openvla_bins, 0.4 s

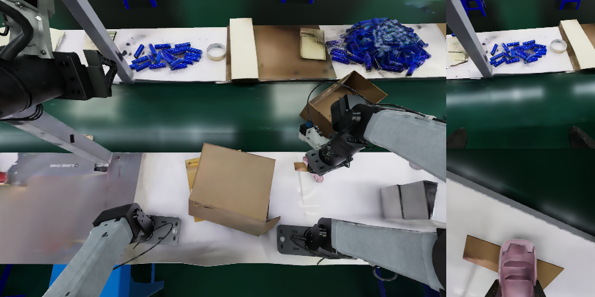R 277 58 549, 1 44 90, 93 -34 16, 28. L -248 -151 332, 6 -56 83, 100 7 -3, 92. Camera 557, -2 -38 -93

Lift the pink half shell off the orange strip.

147 133 114 132 151 180 67 128 128 128 128 128 128 255
